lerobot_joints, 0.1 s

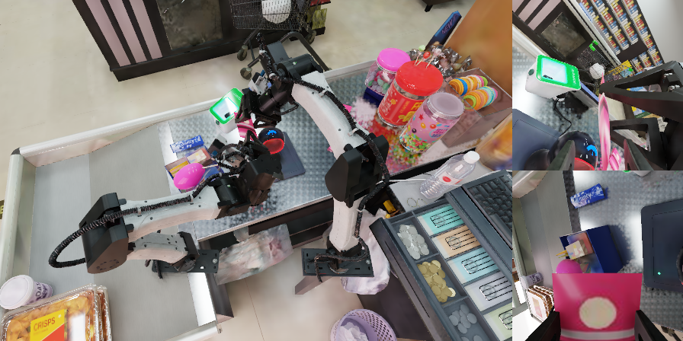R joints 29 109 116 -74 -29 26, 336 46 255, 5 59 -81, 17 -80 -57, 58. L joints -62 68 43 3 -70 -74, 276 48 253, 98 16 -13, 20 -56 80, 40. Camera -162 14 845, 50 1 -87, 1 -100 0
{"right_j1.pos": 28.6, "right_j2.pos": 109.3, "right_j3.pos": 115.8, "right_j4.pos": -74.5, "right_j5.pos": -29.4, "right_j6.pos": 25.7, "right_grip.pos": 61, "left_j1.pos": -61.9, "left_j2.pos": 67.8, "left_j3.pos": 43.2, "left_j4.pos": 3.3, "left_j5.pos": -70.1, "left_j6.pos": -74.3, "left_grip.pos": 42}

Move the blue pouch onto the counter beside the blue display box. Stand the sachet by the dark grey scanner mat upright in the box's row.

{"right_j1.pos": 28.6, "right_j2.pos": 109.3, "right_j3.pos": 115.8, "right_j4.pos": -74.5, "right_j5.pos": -29.4, "right_j6.pos": 25.7, "right_grip.pos": 55, "left_j1.pos": -61.2, "left_j2.pos": 68.9, "left_j3.pos": 43.4, "left_j4.pos": 5.9, "left_j5.pos": -66.8, "left_j6.pos": -72.6, "left_grip.pos": 1}
